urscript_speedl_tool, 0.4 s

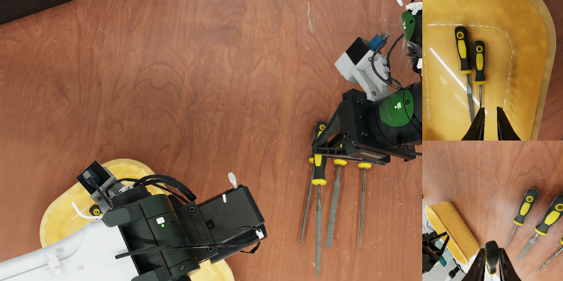R 140 672 189, -59 80 -8, 81 59 -3, 17. L -69 696 81, -11 97 20, 72 -5 69, 15. Camera 756, 0 96 28, 100 0 0

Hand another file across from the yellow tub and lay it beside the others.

speedl(in_tool([0.033, 0.110, -0.037, 0.03, 0.07, 0.10]), a=5) # right
rq_move(255) # right
speedl(in_tool([-0.008, 0.000, 0.031, 0.01, 0.00, 0.01]), a=5) # left
rq_move(216) # left
